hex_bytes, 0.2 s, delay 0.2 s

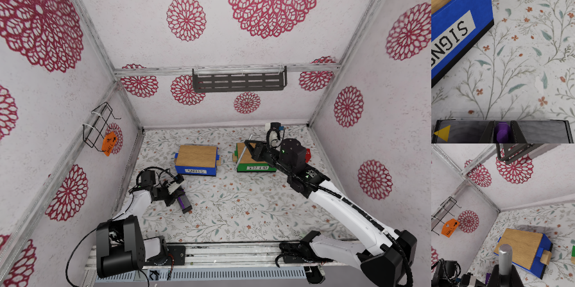R 111 537 443, -65 19 74, 66 61 43, 9. L -188 815 369, 63 68 38, 51 1 -86, 17. Camera 888, -2 77 64, 100 3 0

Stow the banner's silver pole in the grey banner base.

80B8028087F88047F3FFF8198018407F76087FFFA6
